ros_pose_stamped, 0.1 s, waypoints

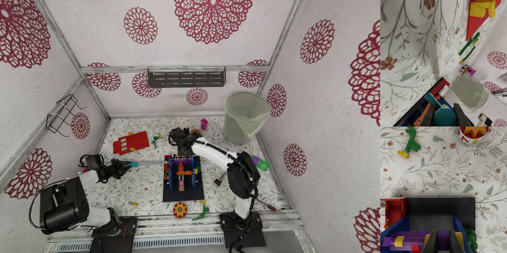R 341 -51 142, 43 1 -90, 2 -100 0, 14. L 300 286 79, 58 -61 -54, 68 0 73, 20. Camera -116 -46 884, 65 -3 -76, -4 -100 0
right_pose: {position: {x: 0.3412, y: -0.0511, z: 0.1415}, orientation: {x: -0.975, y: -0.009, z: -0.221, w: 0.004}}
right_gripper: {position: 0.0138}
left_pose: {position: {x: 0.3002, y: 0.2864, z: 0.0791}, orientation: {x: 0.703, y: 0.525, z: 0.059, w: 0.476}}
left_gripper: {position: 0.0198}

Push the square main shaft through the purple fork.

right_pose: {position: {x: 0.3407, y: -0.0511, z: 0.1420}, orientation: {x: -0.976, y: -0.012, z: -0.218, w: 0.005}}
right_gripper: {position: 0.0000}
left_pose: {position: {x: 0.2985, y: 0.2925, z: 0.0791}, orientation: {x: 0.703, y: 0.525, z: 0.032, w: 0.479}}
left_gripper: {position: 0.0000}
